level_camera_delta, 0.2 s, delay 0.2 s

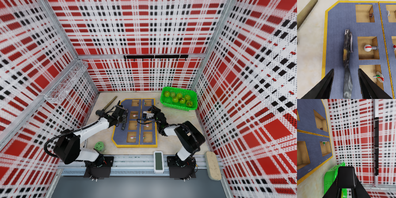R 26 715 510, -32 9 95, 11 -99 13, 16. L -243 787 445, 2 82 57, 100 0 -3, 56. Camera 892, -1 76 65, 100 1 0

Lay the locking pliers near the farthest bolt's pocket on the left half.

R499500501500501501484 L501502501500500500501
